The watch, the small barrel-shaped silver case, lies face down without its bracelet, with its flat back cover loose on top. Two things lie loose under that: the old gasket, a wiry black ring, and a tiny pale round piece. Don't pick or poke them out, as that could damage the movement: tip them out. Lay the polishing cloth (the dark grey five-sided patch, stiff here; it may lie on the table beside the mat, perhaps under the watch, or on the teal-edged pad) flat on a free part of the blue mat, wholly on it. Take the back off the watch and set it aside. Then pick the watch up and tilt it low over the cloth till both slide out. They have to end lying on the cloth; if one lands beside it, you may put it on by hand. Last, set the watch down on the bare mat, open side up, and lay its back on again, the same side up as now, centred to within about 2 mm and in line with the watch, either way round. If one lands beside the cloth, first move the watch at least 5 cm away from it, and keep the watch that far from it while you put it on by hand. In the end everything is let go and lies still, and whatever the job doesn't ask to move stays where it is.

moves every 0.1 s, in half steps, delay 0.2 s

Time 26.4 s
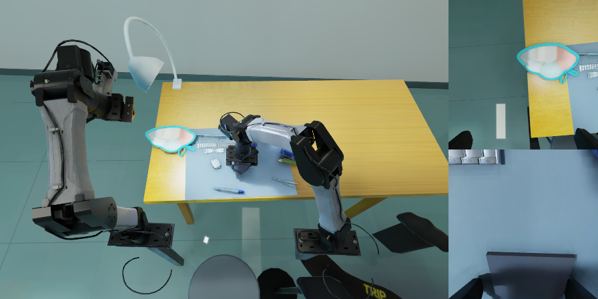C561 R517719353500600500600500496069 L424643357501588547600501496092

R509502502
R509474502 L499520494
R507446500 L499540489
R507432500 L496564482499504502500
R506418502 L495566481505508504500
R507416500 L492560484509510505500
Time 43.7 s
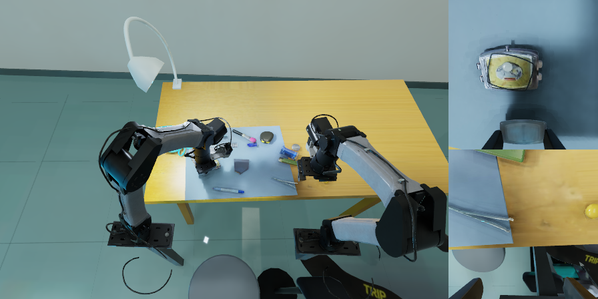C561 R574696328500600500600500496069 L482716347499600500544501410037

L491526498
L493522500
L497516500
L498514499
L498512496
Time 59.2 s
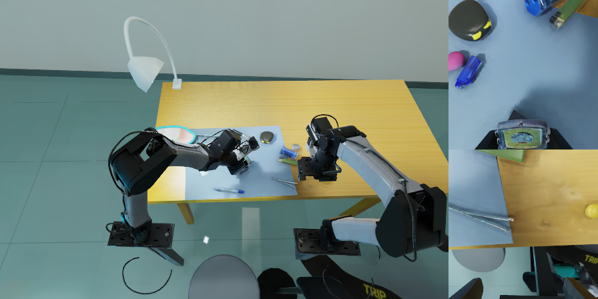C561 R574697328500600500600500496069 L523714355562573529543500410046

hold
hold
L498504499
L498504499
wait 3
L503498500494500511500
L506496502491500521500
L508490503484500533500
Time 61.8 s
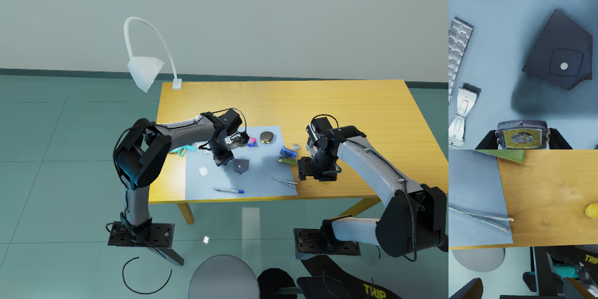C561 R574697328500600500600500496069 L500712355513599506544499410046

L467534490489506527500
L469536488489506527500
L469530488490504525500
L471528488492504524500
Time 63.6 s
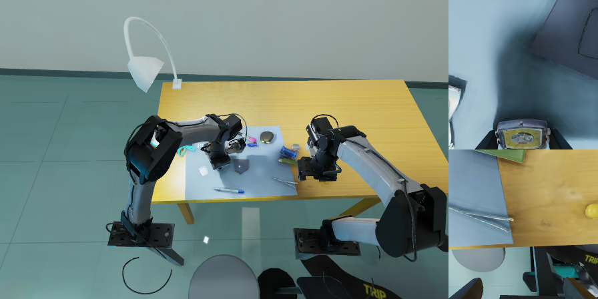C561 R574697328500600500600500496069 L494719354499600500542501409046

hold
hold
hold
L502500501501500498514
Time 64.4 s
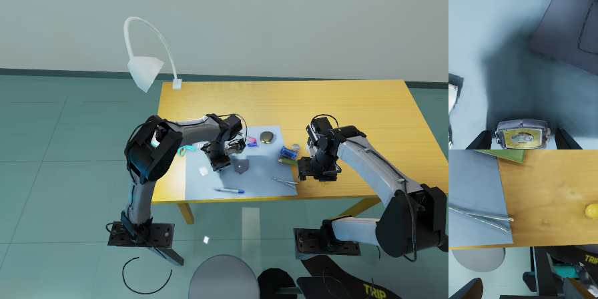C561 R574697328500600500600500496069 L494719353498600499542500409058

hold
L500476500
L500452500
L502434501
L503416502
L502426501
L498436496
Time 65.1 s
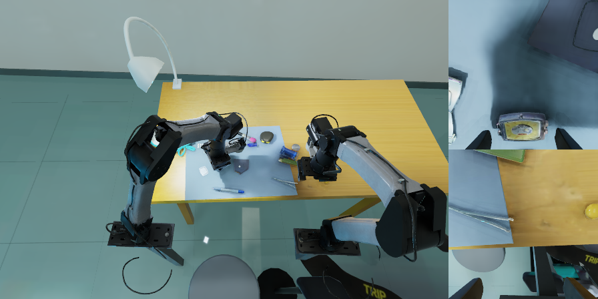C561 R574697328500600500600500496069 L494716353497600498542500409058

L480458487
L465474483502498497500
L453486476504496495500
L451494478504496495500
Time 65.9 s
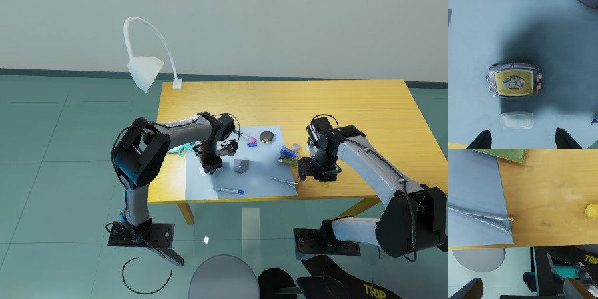C561 R574697328500600500600500496069 L485714347494600495544498410058

L495488509510498490500
L494490508510498490500
L491492505510498490500
L491494505510498490500
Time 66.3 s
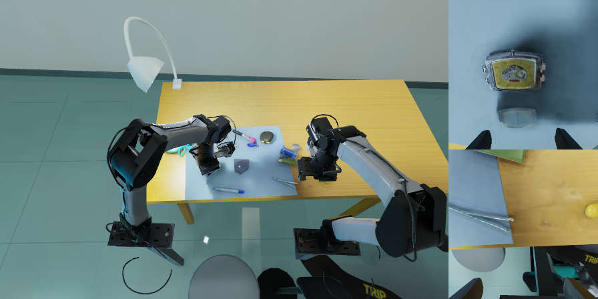C561 R574697328500600500600500496069 L483715346495600495544498410058

L492494507510498490500
L495490509509498492500
L500486510509498492500
L503482512509498492500
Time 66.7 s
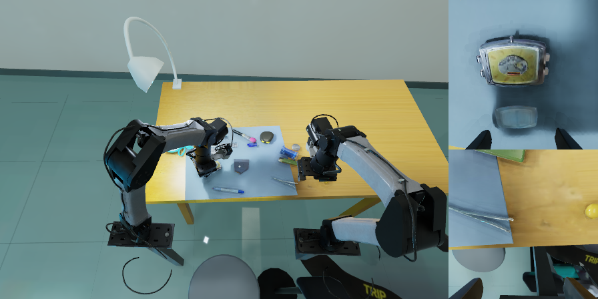C561 R574697328500600500600500496069 L481717345495600495545498411058

L503482510509500492500
L503482510509500492500
L503482510509500492500
L503486510508498493500
L501492506504498495500
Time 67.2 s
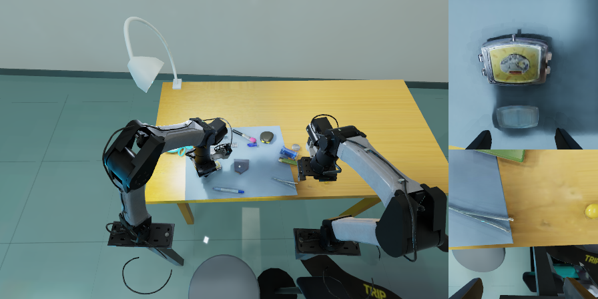C561 R574697328500600500600500496069 L481716346496600497545499411058

hold
hold
hold
hold
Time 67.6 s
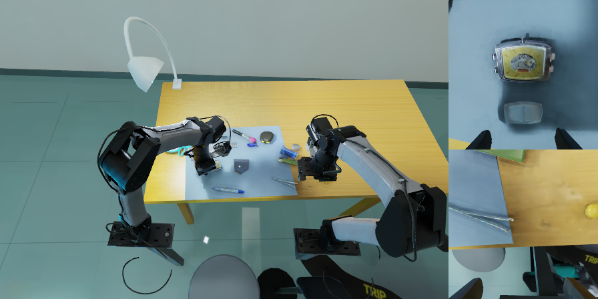C561 R574697328500600500600500496069 L481715347498600499545500411058

hold
L501510498
L502516497500502500500
L504522495
L505518496
L507520498
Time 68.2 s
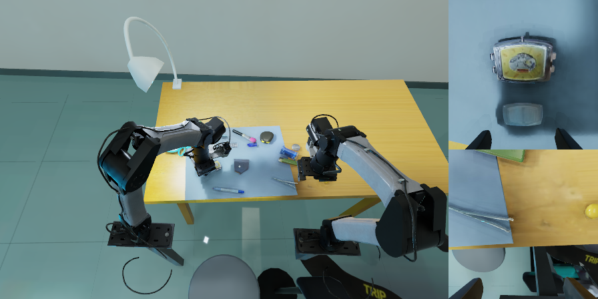C561 R574697328500600500600500496069 L480716347498600499545500411058

L504522498
L502524497
L504526495
L504526495
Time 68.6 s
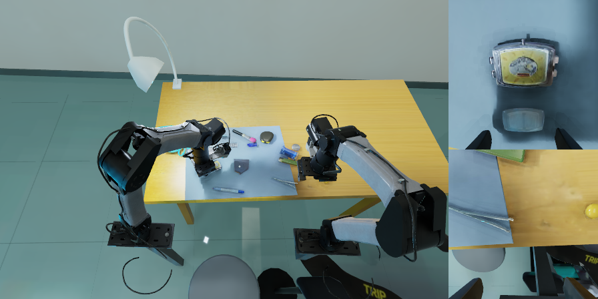C561 R574697328500600500600500496069 L480717347499600501545501411058

L502524494
L500522493
L500520493496502505500
L500520493496502505500
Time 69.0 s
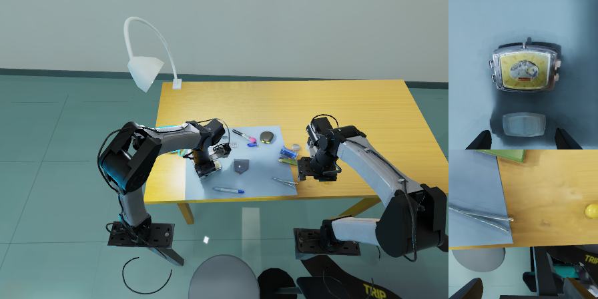C561 R574697328500600500600500496069 L481718347500600502545501411058

L500520493495502504500
L499520492495502504500
L499516494495502504500
L501508496
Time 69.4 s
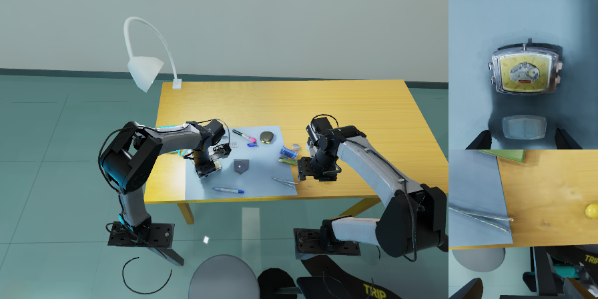C561 R574697328500600500600500496069 L481719347500600501545501411058

L501508496
L501508496
L501508496
L501508496
L501508496
L501508496
L501508496
L501508496
L501508496
L501506496
L501504496
L501504496498502503476
L501504496498502503476
L501504496498500503487
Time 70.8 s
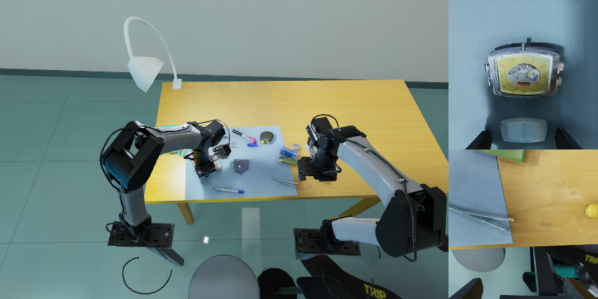C561 R574697328500600500600500496069 L481720347500600501545501411053

L500502497
L500502497
L500502497
L500496497
L500488497
L500472497
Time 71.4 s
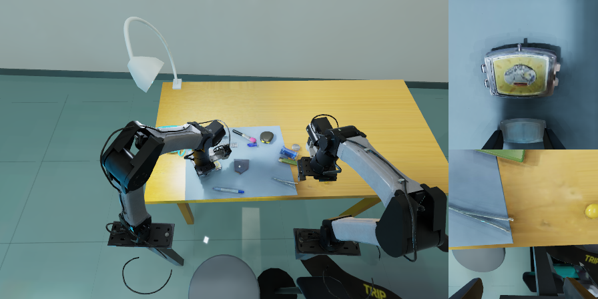C561 R574697328500600500600500496069 L481720347500600500545500411037

L500456497
L498444499
L499436502
L496444499
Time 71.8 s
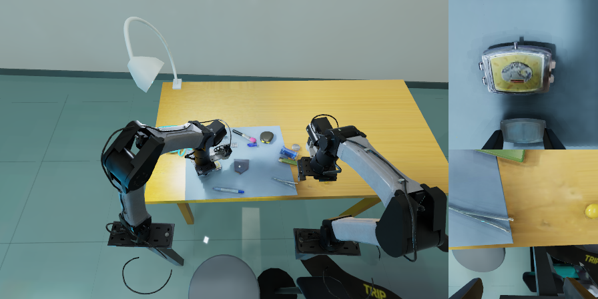C561 R574697328500600500600500496069 L481718346498600499544500410037

L496452499
L497460500
L499462502506500495500
L502462504508500493500
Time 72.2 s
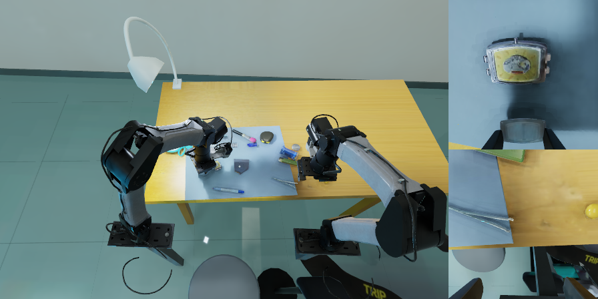C561 R574697328500600500600500496069 L481715346496600497544499410037

L504466505506500495500
L502476504
L500492503
hold
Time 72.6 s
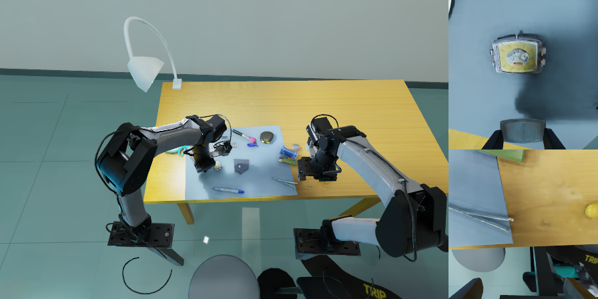C561 R574697328500600500600500496069 L481711346498600499544500410037

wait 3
L511498509
L523496515
L536496525
L539508522
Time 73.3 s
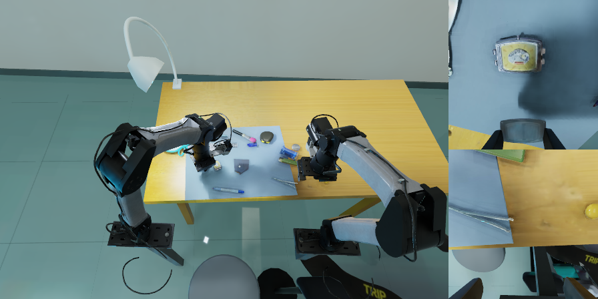C561 R574697328500600500600500496069 L482709347499600500544501410037

L532522514494502505500
L524528505492500507500
L521524506494500505500
L515522504494498505500
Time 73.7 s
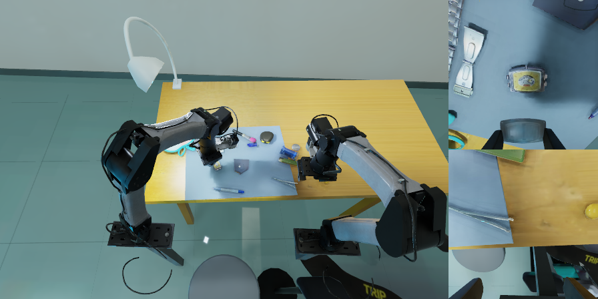C561 R574697328500600500600500496069 L488707351501600502543502410037

L515524504494498505500
L513526503494498505500
L516528502494498505500
L518530503494498505500
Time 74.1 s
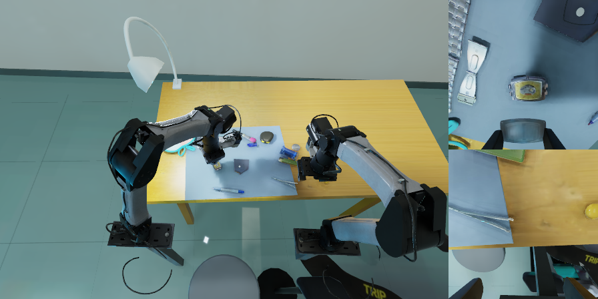C561 R574697328500600500600500496069 L490707353501600502542502409037

L514528501494498505500
L508528499494498505500
L504524495494498505500
L504524495494498505500
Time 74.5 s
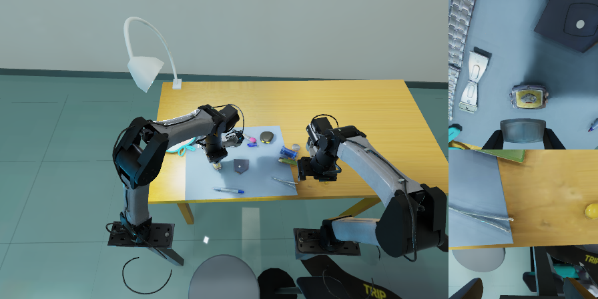C561 R574697328500600500600500496069 L492708354501600502542501409037

L504524495495498504500
L504524498495498504500
L502522497495498504500
L504514498
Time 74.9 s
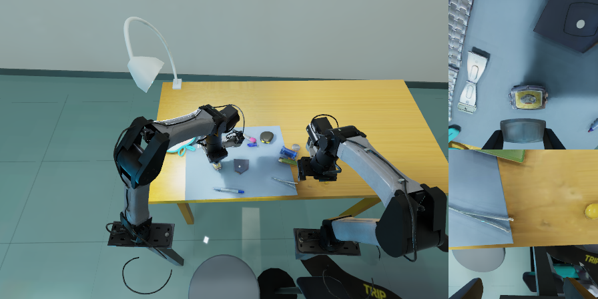C561 R574697328500600500600500496069 L492708354500600501542501409037

L504504501
L504498501
hold
hold
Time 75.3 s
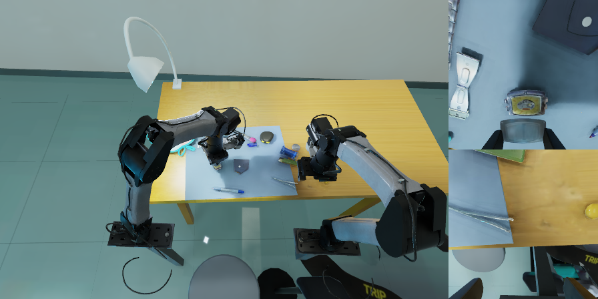C561 R574697328500600500600500496069 L492711354498600499543500410037

hold
L501510498
L504518495
L504524495
L504528495
L501532496
L496536495
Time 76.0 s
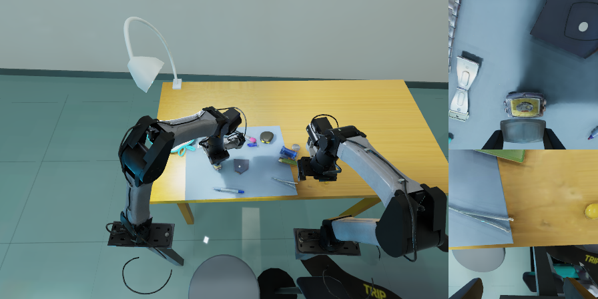C561 R574697328500600500600500496069 L493711353499600500543500410037

L496536495
L495534496
L497530498
L497524498
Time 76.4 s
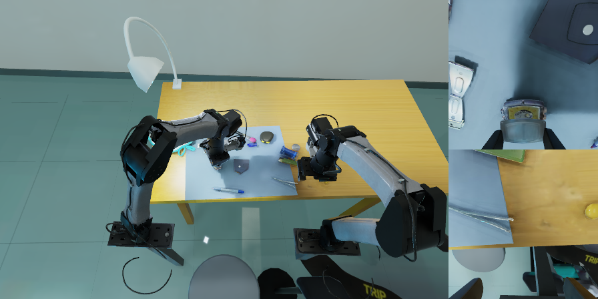C561 R574697328500600500600500496069 L493714353499600500543500410037

L495522496
L495520494
L493520492
L495514496
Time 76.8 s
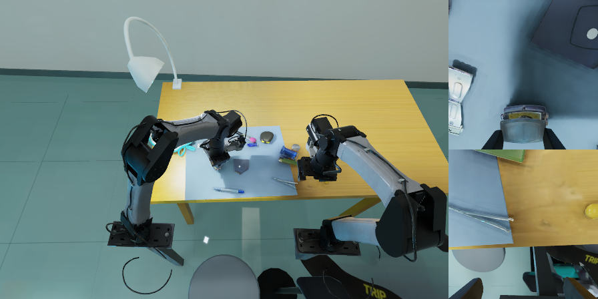C561 R574697328500600500600500496069 L494715354499600500543500410037

L500508500
hold
hold
hold
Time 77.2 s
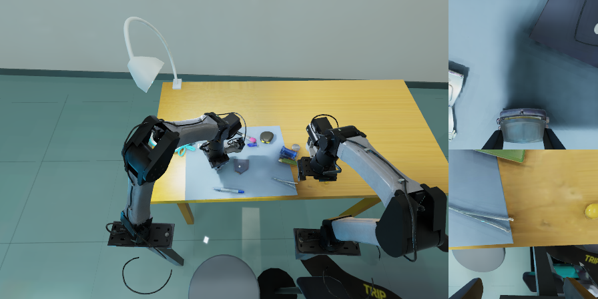C561 R574697328500600500600500496069 L493717353499600500543500410037

hold
L498500499500498500518
L498500499500498500518
L498500499500498500510
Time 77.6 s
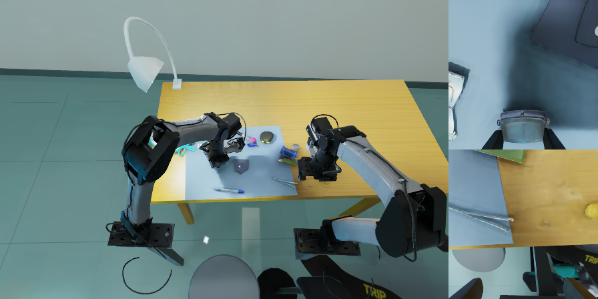C561 R574697328500600500600500496069 L493717353499600500543500410040

hold
hold
hold
L500486500
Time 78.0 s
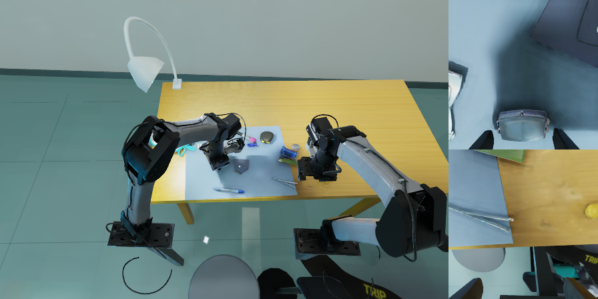C561 R574697328500600500600500496069 L493717353498600499544500410054

L500474500
L500450500
L500426500
L502404501
L502390501
L497408498
L494428495
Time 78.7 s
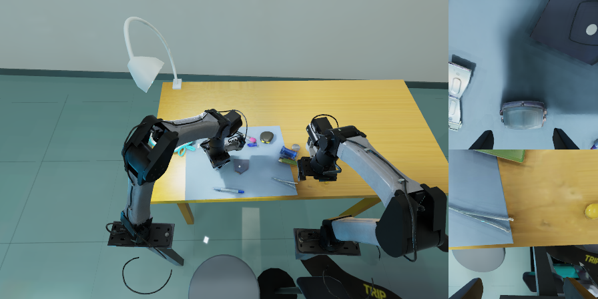C561 R574697328500600500600500496069 L493713353498600499544500410054

L492448491
L494456495
L497456498
L500456500
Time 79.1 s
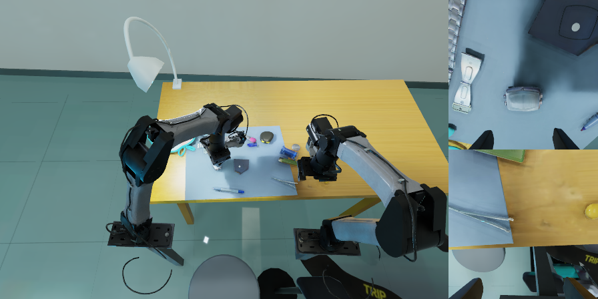C561 R574697328500600500600500496069 L493708353497600498544500410054

L502460501505500496500
L500472503
L500488500
hold
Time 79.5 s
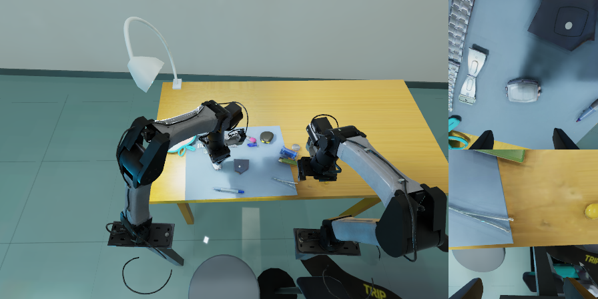C561 R574697328500600500600500496069 L493703353498600499544500410054

L500506500
L502504501
L502504501
L502504501
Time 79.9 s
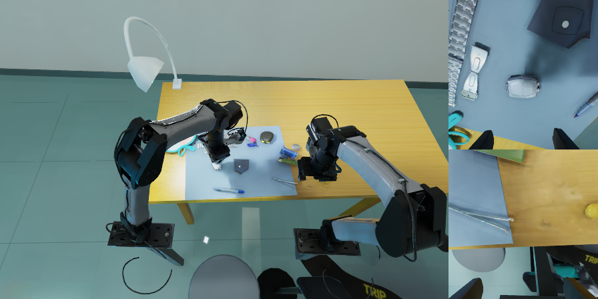C561 R574697328500600500600500496069 L493702353499600500544500410054

L502504501
L502504501
L502504501
L502504501
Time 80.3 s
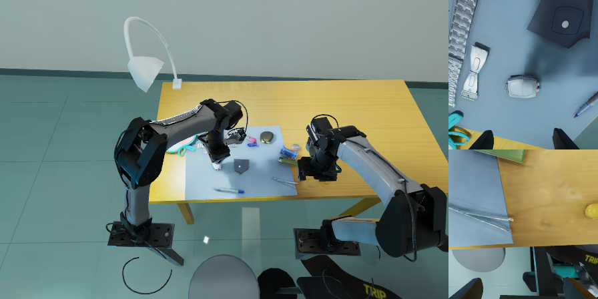C561 R574697328500600500600500496069 L493702353499600500544500410054

L502504501
L502504501
L502504501
L502504501
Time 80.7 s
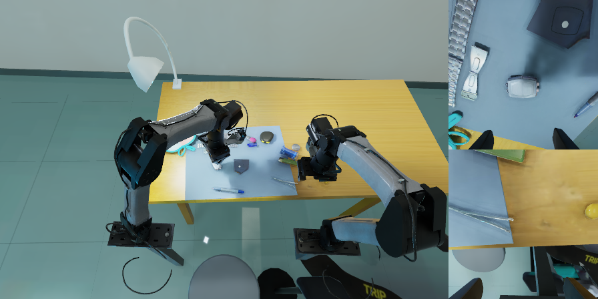C561 R574697328500600500600500496069 L493702353499600500544500410054

L502504501
L502504501
L500504503
L500504503
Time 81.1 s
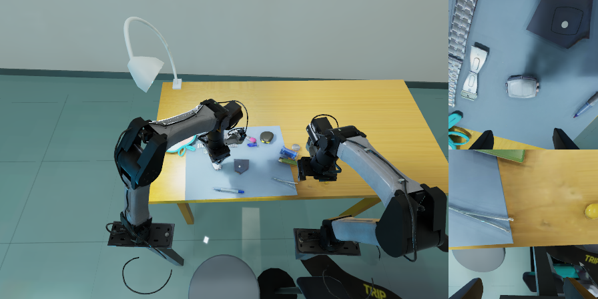C561 R574697328500600500600500496069 L493702353499600500544500410054

L500504503
done
